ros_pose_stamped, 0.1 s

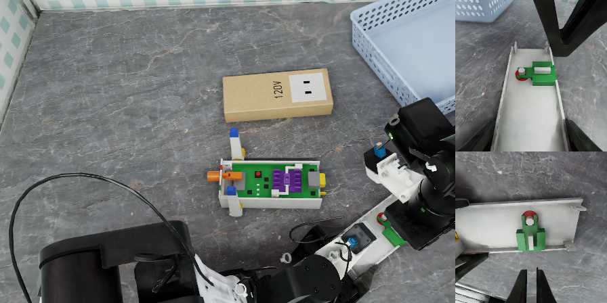R 213 -203 65, 0 -1 -100, 58 -81 1, 10. L 188 -122 16, 55 -69 -47, -79 -62 -2, 72. Camera -1 5 713, 47 11 -88, 6 -99 -9
right_pose: {position: {x: 0.2132, y: -0.2033, z: 0.0647}, orientation: {x: 0.952, y: 0.305, z: -0.003, w: 0.005}}
right_gripper: {position: 0.0100}
left_pose: {position: {x: 0.1882, y: -0.1223, z: 0.0156}, orientation: {x: 0.769, y: -0.380, z: 0.465, w: 0.218}}
left_gripper: {position: 0.0718}

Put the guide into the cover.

right_pose: {position: {x: 0.2210, y: -0.1977, z: 0.0761}, orientation: {x: 0.954, y: 0.300, z: 0.022, w: -0.006}}
right_gripper: {position: 0.0097}
left_pose: {position: {x: 0.1859, y: -0.1235, z: 0.0158}, orientation: {x: 0.767, y: -0.384, z: 0.463, w: 0.222}}
left_gripper: {position: 0.0614}
